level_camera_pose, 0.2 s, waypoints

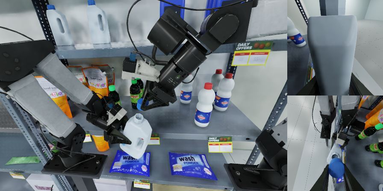R -6 180 311, -62 76 18, 5 -18 98, 33. L -61 338 342, 88 27 -39, -42 8 -90, 51. Camera 420, -2 45 90, 100 5 0
R498545328438576518505482598033 L485584336588527461458508410051

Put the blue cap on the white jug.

R498545328438576517506482598000 L485580334590517459457506410010
